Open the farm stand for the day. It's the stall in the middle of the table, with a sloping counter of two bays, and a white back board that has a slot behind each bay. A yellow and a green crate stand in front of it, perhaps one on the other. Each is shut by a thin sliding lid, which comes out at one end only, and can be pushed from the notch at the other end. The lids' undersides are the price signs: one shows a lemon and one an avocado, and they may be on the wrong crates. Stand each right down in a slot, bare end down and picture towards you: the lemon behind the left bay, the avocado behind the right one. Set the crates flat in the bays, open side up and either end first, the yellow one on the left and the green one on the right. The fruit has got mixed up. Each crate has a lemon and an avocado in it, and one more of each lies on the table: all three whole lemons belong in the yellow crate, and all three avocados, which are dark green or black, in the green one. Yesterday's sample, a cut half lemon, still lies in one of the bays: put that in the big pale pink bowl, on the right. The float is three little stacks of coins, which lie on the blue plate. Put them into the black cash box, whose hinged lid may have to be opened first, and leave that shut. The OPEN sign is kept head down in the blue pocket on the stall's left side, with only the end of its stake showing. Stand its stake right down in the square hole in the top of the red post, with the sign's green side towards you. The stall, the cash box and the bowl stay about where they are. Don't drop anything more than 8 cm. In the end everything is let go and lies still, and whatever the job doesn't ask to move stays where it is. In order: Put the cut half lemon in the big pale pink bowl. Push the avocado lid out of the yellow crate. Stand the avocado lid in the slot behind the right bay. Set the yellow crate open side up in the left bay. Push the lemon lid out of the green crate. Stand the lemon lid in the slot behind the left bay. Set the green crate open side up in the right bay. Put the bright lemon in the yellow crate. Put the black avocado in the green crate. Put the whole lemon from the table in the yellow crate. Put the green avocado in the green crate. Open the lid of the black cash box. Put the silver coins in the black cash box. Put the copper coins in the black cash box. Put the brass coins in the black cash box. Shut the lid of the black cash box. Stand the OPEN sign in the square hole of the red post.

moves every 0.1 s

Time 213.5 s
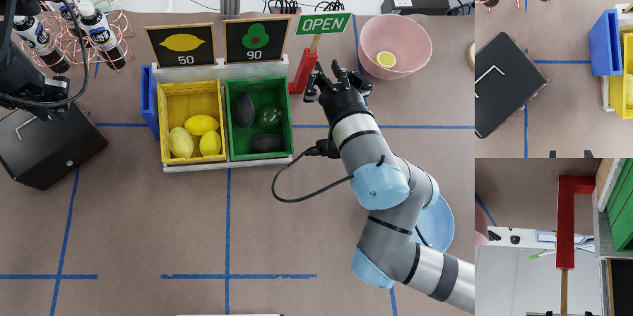C571 R547639351490531595401501489035 L422619308500600500600500500030

hold
hold
hold
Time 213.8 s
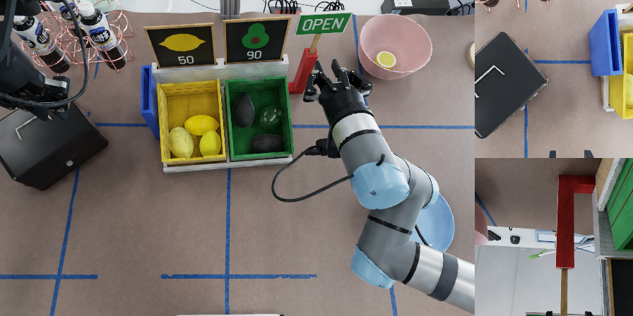C571 R547639351490531595401501489035 L422619308500600500600500500030

done
